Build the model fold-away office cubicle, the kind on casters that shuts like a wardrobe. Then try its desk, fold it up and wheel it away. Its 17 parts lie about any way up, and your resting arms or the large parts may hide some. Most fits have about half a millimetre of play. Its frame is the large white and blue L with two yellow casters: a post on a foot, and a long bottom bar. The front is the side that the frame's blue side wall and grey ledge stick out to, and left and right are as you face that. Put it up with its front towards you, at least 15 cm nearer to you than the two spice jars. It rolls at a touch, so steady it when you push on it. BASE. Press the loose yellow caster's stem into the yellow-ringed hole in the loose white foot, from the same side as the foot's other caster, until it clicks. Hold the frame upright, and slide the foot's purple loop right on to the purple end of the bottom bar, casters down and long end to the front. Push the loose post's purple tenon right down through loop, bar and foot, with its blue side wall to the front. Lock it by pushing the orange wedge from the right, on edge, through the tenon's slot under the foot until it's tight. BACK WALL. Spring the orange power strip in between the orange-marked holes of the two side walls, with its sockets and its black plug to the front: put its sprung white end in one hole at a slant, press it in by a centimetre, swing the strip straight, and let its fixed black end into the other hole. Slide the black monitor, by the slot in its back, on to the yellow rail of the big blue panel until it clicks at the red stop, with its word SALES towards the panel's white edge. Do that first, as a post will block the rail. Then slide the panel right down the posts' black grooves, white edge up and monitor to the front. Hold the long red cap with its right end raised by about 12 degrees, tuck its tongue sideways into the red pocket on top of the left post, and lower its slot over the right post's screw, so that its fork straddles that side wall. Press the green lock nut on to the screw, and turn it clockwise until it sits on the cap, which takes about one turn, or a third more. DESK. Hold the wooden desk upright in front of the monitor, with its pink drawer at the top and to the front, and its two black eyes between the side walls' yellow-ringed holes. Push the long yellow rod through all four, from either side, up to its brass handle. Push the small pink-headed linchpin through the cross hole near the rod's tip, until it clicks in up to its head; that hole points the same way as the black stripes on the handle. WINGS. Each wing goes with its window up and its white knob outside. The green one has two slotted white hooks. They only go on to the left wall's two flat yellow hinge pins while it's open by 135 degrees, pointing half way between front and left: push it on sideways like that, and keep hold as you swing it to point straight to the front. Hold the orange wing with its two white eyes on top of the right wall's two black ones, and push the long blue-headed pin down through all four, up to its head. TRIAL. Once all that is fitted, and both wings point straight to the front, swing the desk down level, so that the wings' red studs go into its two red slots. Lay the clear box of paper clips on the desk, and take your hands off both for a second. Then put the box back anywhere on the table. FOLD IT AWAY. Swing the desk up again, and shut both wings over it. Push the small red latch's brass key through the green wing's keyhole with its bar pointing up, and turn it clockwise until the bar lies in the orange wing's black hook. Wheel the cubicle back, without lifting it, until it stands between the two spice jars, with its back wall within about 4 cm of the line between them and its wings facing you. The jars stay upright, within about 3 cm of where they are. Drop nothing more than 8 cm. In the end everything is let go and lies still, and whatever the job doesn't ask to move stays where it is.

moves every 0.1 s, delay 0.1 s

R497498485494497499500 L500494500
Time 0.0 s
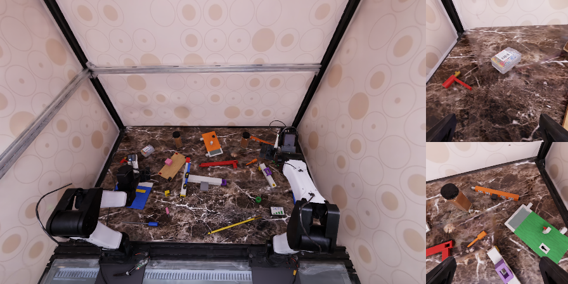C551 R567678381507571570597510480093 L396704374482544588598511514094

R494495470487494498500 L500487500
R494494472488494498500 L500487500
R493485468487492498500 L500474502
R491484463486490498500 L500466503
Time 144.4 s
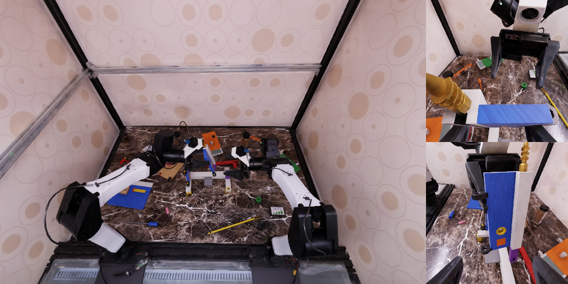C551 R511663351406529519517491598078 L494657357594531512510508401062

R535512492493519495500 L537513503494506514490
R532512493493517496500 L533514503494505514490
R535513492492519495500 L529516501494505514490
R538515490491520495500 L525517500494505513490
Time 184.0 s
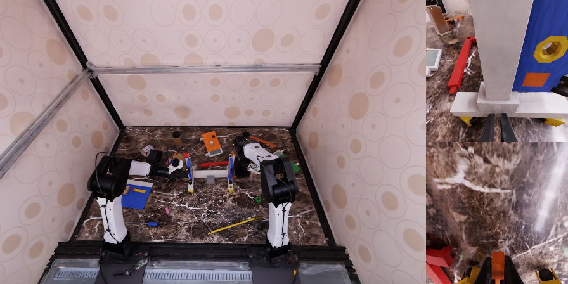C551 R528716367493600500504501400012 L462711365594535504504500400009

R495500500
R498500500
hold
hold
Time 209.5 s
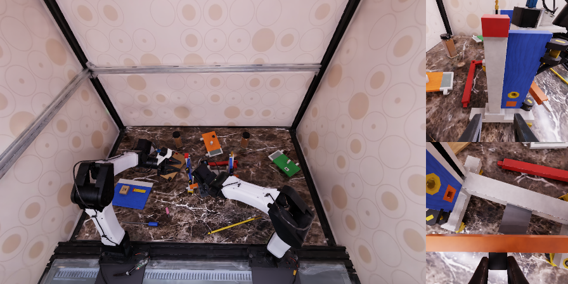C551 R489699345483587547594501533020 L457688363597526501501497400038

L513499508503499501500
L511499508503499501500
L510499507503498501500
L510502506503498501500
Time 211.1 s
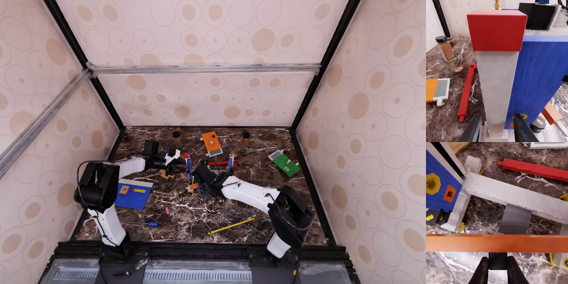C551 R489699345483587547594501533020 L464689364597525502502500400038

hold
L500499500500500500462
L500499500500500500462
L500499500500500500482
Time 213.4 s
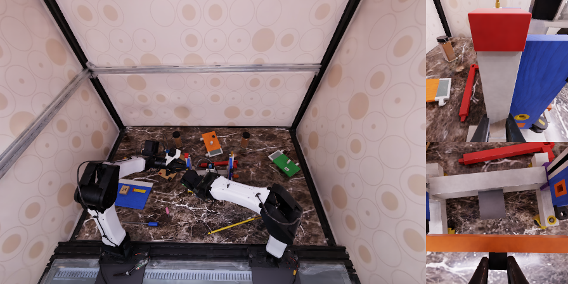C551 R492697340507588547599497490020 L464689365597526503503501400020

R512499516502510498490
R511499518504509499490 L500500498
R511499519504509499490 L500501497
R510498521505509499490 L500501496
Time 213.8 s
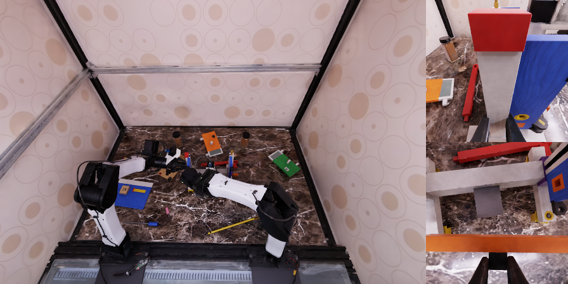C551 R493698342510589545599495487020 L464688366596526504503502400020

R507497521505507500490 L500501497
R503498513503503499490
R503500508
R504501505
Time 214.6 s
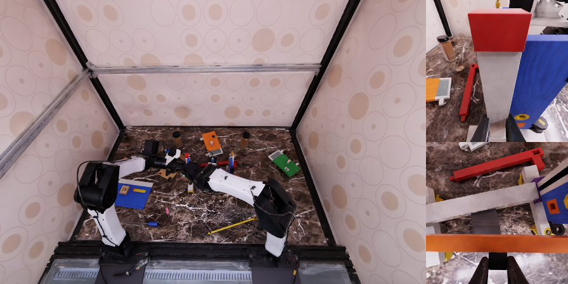C551 R494697348511587548598498481020 L464689365596526503503500400020

R505502501
R504502501
R503502500
R502502499
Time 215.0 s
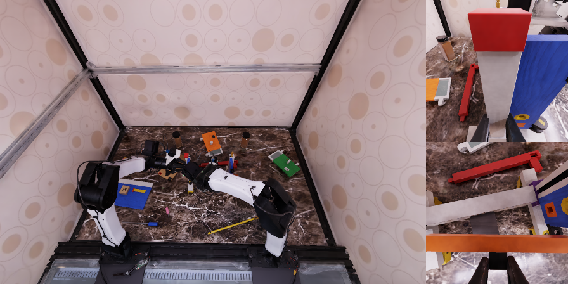C551 R494697348513587548598497480020 L464689365597526503503500400020

R502501498
R502501498
R501501498
R501501498
R501501499
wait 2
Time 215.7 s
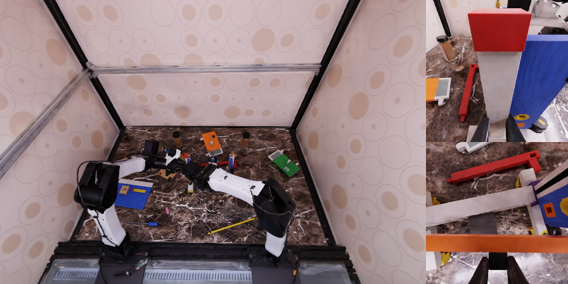C551 R495697348514587548598496480020 L464689365597526503503500400020

R499501499
R497501499
R496502499499499499490
R494501499
R494499500
R494496501
R494495501
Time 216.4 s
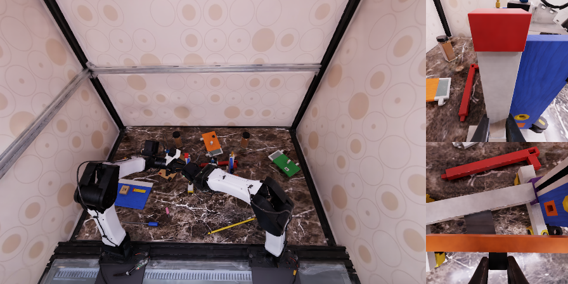C551 R495699348515587547598493480020 L464689365597526503503500400020

R494495501
R495496501
R496498500
R497500499
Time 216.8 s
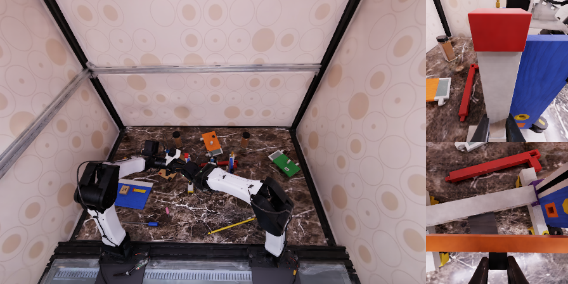C551 R494697349514587547598495480020 L464689365597526503503500400020

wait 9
R502500499
R503499499
R502499499
R501499499
R499499500
R497499500
R497499500
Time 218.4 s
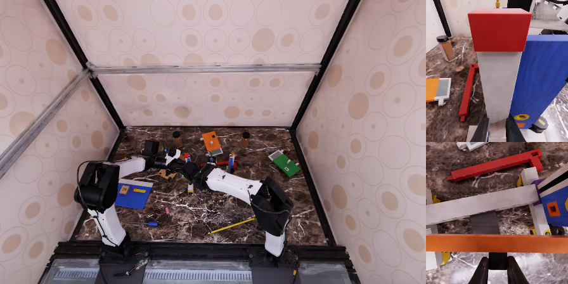C551 R493697348514587547598495481020 L464689365597526503503500400020

hold
hold
hold
hold
hold
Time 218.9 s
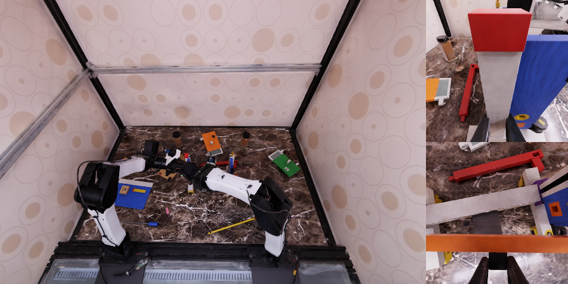C551 R493697348514587547598495481020 L464689365597526503503500400020

hold
R499500500
R498500500
R497500501
R496501501
R496501501
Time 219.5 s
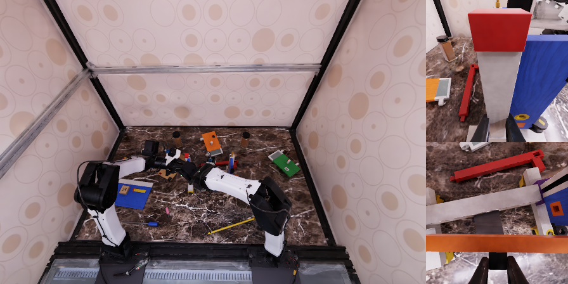C551 R492697349514587547598495481020 L464689365597526503503500400020

R496501500
hold
hold
hold
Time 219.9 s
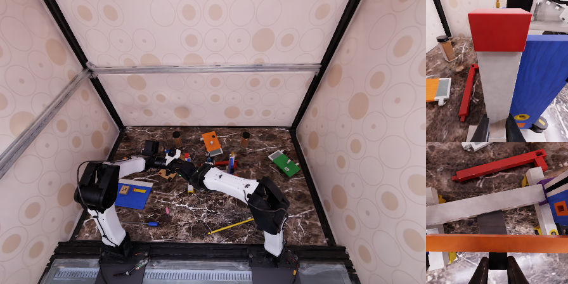C551 R491697349514587547598495481020 L464689365597526503503500400020

hold
R500499500
hold
hold
R499499501
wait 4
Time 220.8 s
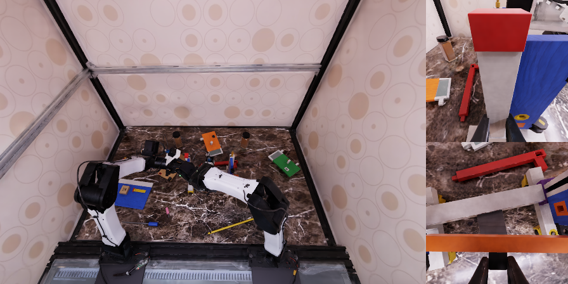C551 R491697349514587547598495481020 L464689365597526503503500400020

R496499501499500501490
R494499502
R491499502
R489500502
R489500502
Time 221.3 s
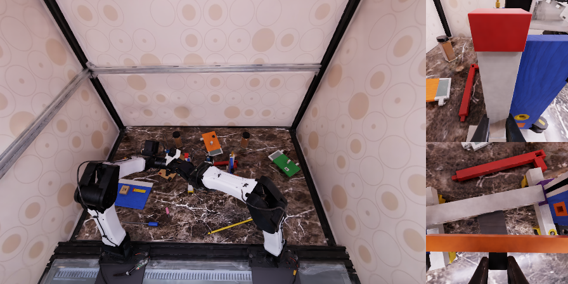C551 R490697349516587546598493481020 L464689365597526503503500400020

R491501502500500503490
R493500502500500503490
R493501502500500503490
R493501502500499503490
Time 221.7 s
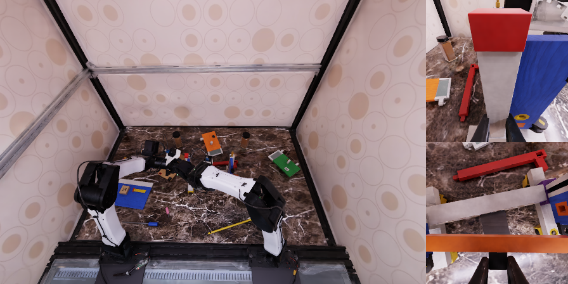C551 R490697349516588546598492480020 L464689365597526503503500400020

R493501502500499504490
R493501502500499503490
R493501502500499503490
R494501502500500503490
R495500501
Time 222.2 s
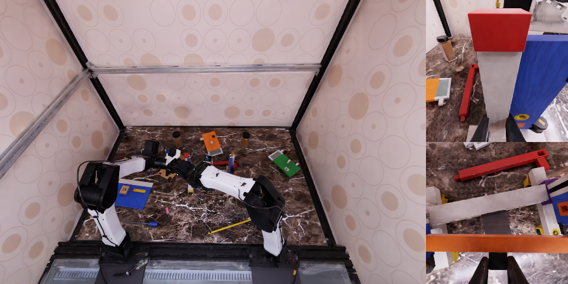C551 R489697349515588546598493480020 L464689365597526503503500400020

R497500501
R498499501
R498499501
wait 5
R501500503500496502490
R503501506501492503490
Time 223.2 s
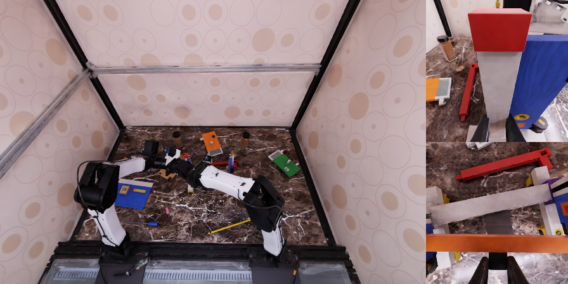C551 R488697349514588545598494481020 L464689365597526503503500400020

R503501505501492503490
R503501505501490503490
R504500506501489503490
R505500506501489503490
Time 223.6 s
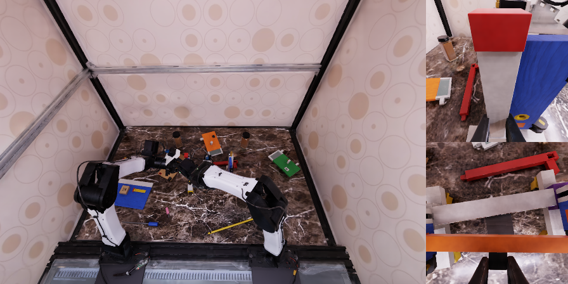C551 R489698351508588546599497488019 L464689365597526503503500400020

R504501506501488503490
R504500507501487503490
R504500506501488503490
R504500503501492502490
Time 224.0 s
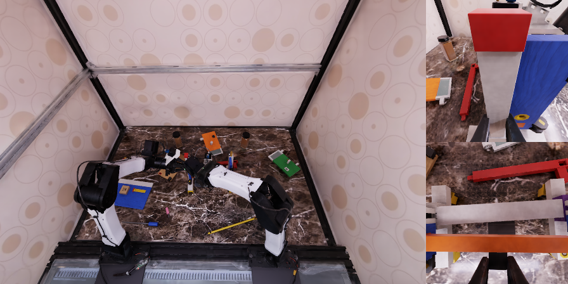C551 R489698353500589546600500499020 L464689365597526503503500400020

R503499501502495501490
R503499499502497500490
R504499499
R504499499
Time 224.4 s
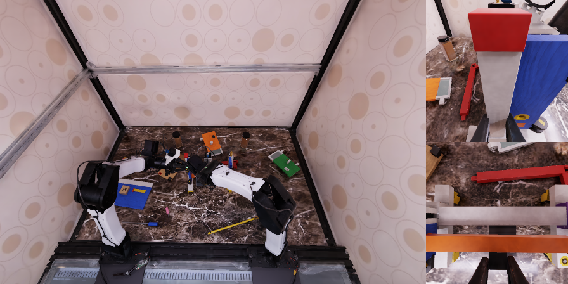C551 R489699354498589546600500503020 L464689365597526503503500400020

R504499499
R504498499
R503498499
R502498499
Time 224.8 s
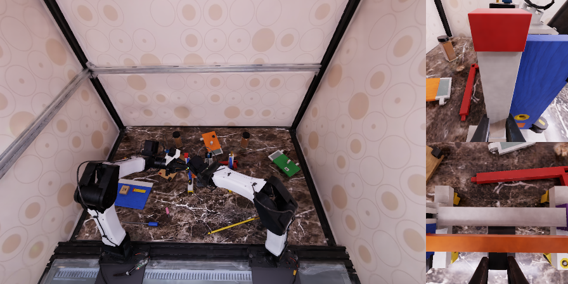C551 R490699354498588547600501503020 L464689365597526503503500400020

R501498499
R501498499
R501499499
R501499499
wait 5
R499499499
R498498499500500499490
R498499499
R498499500
R498499500
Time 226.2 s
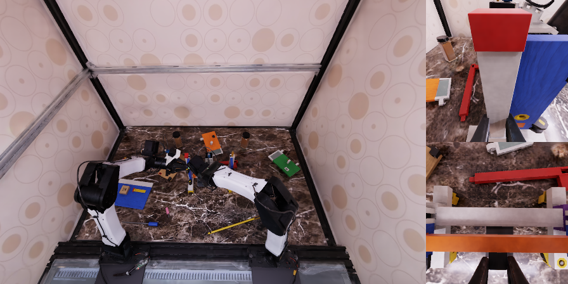C551 R491698354499588548600500503020 L464689365597526503503500400020

R498499500
R497499500
R498499500
R497499500
R496499500
R496500500
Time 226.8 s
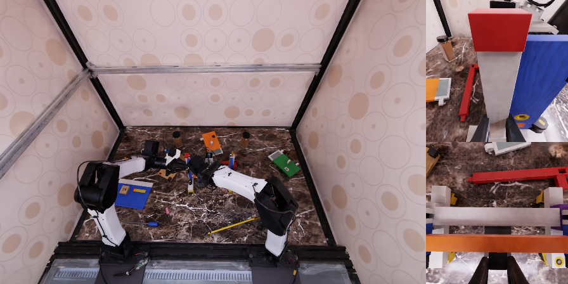C551 R491698354500588547600498503020 L464689365597526502503500400020

R496500501
R495500501
R495500501
R496500501
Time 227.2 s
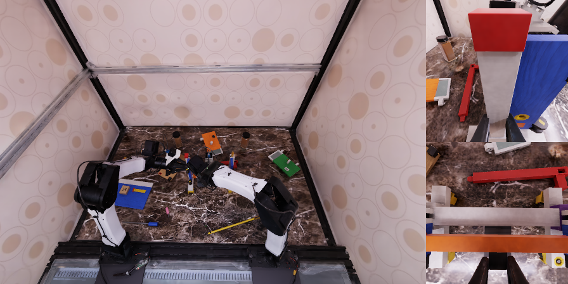C551 R491698354500588547600498503020 L464689365597526502502500400020

R497500501
R498500501
R498500501
R498500501
R498500501
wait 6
R502500501
R504500501500501501490
R506501501
R507501501
R509501501
R511501501
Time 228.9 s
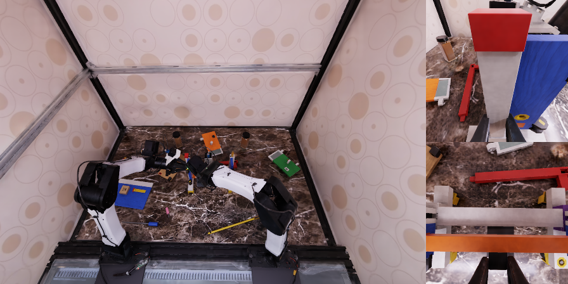C551 R490698354499588547600499503020 L464689365597526502502500400020

R512500501
R513500500
R513500500
R513499500
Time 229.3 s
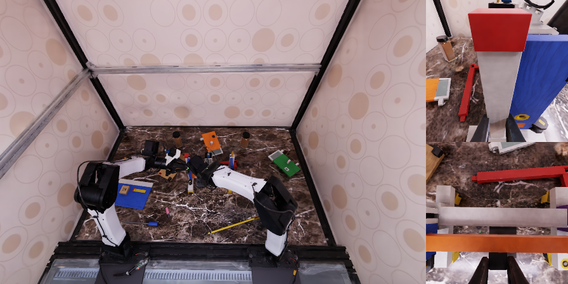C551 R490699354497588547600501504020 L464689365597526502502500400020

R513499500
R513499500
R511499499
R507499499
R505500500
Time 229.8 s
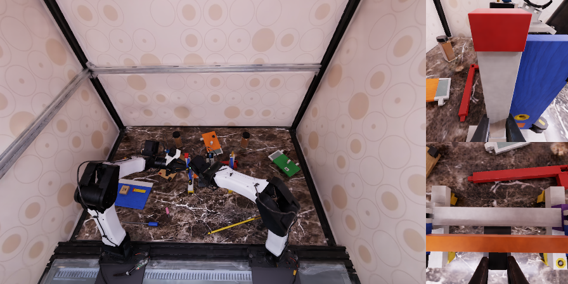C551 R492699354498588547600501503020 L464689365597526502503500400020

R504499499
R504499499
R503499499
R503500499
R503500499
R503500499
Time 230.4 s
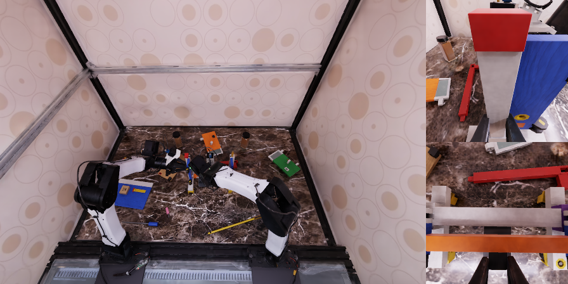C551 R492698354498588547600501503019 L464689365597526502503500400020

R502500499
hold
hold
R500500499500500500514
R500500500500500500512
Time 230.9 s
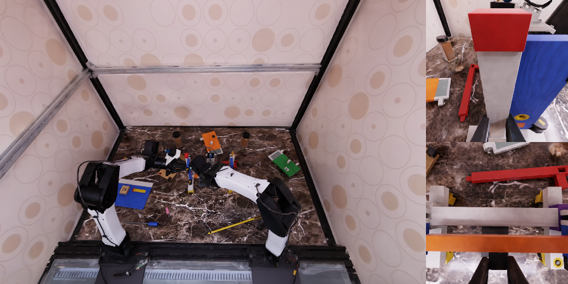C551 R492698354498588547600500503020 L464689365597526502503500400020

R501500500500500500510
R503506498
R504512496496500496500
R504512496496500496500
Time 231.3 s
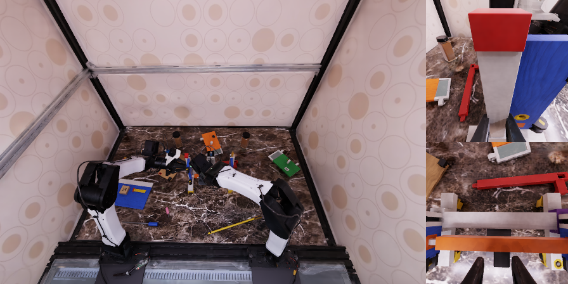C551 R491695355495586550600504503030 L464689365597526502502500400020

R504512496496500496500
R504511496497500496500
R503508497497500497500
R502504498
R501502499
